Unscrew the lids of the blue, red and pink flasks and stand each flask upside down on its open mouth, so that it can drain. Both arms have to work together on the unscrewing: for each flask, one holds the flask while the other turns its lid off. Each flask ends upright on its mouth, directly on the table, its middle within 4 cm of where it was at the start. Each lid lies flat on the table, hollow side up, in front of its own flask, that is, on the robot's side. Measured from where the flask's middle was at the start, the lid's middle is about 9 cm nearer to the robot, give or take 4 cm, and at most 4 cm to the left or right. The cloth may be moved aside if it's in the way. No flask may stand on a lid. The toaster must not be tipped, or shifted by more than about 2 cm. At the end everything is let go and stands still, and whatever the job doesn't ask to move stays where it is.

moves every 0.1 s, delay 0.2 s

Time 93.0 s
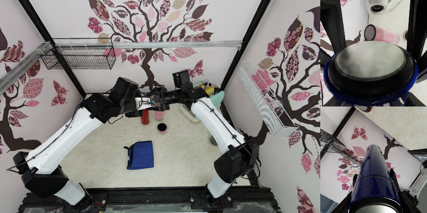C550 R484618352408537509514557419063 L476623355525568569512569429066

hold
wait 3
L499499499500500500526
L499499499500500500526
L499499499500500500523
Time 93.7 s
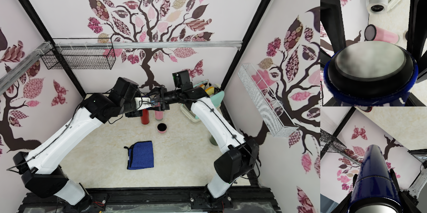C550 R484618352408537509514557419063 L476623355525567570512569429067

R499498498 L500503498
R499496497 L501508499497500502500
R499496497501498502490 L501509499497500502500
R499495497501497502490 L501509499497500502500
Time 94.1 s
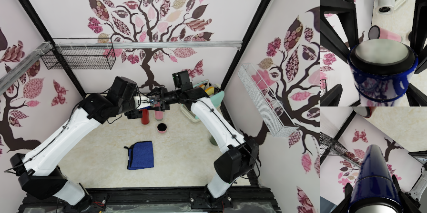C550 R485619353409539512513555418063 L476620356525565572513571431090

R499495497501497502490 L501509499496501502500
R499495497502497502490 L502509499496501502500
R499494497502498502490 L502509498496501502500
R499494497502498502490 L502509498496501502500
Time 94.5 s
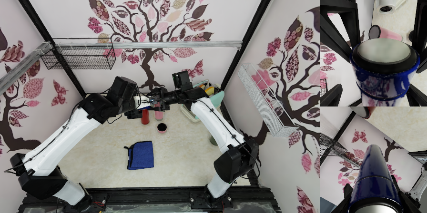C550 R485619353409539511513555417063 L476620356525565572513571431090

R499494497502497502490 L502509498496501502500
R499494497502497502490 L501506495496501502500
R499494497502497502490 L499502491496501502500
R499493497502498502490 L496492480496501502500
R499493497502497502490 L492483471496501502500
R499493497502497502490 L490480466496500501500
R499493497502498502490 L486481467496499501500
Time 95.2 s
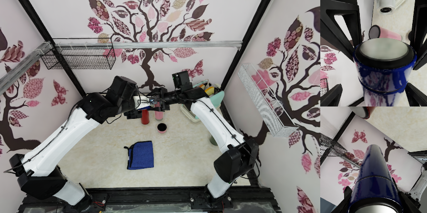C550 R485620353409539511513555417063 L476618354525565572512571431090

R499493497503498502490 L485493476492495497500
R499492498503498502490 L485505486489491493500
R499493498503498502490 L483516495482481480500
R499492498503498502490 L481521499476473469500
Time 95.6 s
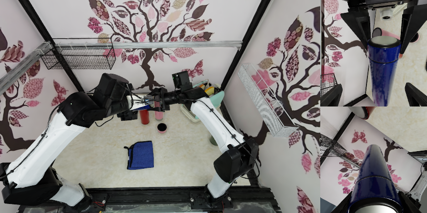C550 R485620353409540511513554417063 L473609346527563573516572432090

R499492497503498502490 L476523501470464457500
R499492498503498502490 L477523500466459448500
R499493498503498502490 L480523498464456443500
R499492498503498502490 L483520497463454441500
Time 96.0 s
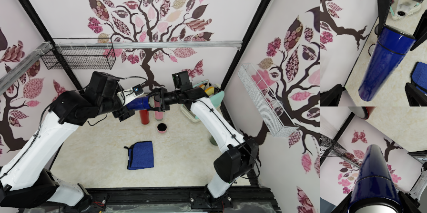C550 R485620353409540511513554417063 L466610347526565571547556431090

R499492498503498502490 L485516497463454439500
R499492497503498502490 L486514497462453439500
R499492498503498502490 L486514495461453439500
R499492498503498502490 L488512494460454439500
